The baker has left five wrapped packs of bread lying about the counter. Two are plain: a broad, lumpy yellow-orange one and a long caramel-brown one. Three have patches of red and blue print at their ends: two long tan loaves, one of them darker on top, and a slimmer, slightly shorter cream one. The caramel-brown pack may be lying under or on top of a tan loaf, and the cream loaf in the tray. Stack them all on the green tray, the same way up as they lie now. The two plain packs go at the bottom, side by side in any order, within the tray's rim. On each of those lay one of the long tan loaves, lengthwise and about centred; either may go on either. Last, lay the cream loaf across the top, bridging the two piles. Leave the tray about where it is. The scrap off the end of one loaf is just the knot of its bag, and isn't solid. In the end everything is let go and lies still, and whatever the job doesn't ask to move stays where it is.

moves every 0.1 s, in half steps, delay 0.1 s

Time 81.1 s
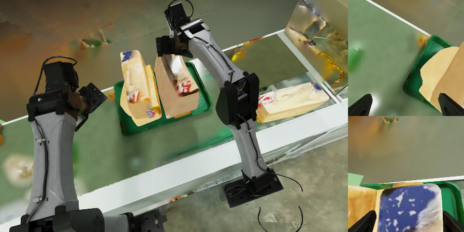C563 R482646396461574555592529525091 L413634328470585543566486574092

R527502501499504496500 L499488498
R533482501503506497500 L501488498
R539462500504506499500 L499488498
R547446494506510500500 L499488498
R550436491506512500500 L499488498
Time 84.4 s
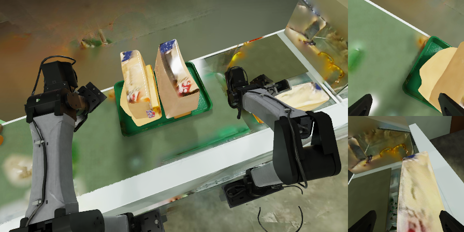C563 R580658347590532531522529407091 L413633328470585544566485574092

R518514463476506481500
R518514463476506481500
R518514463476506481500
R518514463476506481500
R518514463474506481500
R518514463474506481500
R517514467476506483500
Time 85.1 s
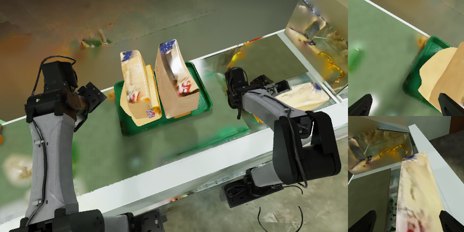C563 R580658346590531530522529407091 L413633328470585544566485574092

R515512469478506484500
R515512469478506484500
R515512469479504486500
R514510471479504486500
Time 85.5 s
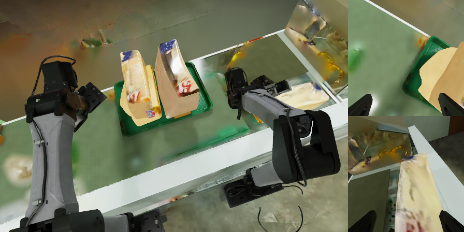C563 R581659346591530530521528406091 L413633328470585544566485574092

R512512470479504486500
R512510470479504486500
R512510470479504486500
R512508472479504486500
R533518463475512485500
R551528456471520486500
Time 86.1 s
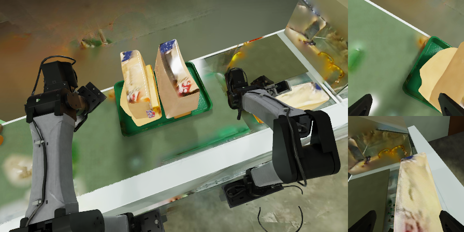C563 R581659346591530529521527406091 L413633328470585544566485574092

R549534457469518485500
R530534465467510485500
R512522470473504486500
R508516471475502487500
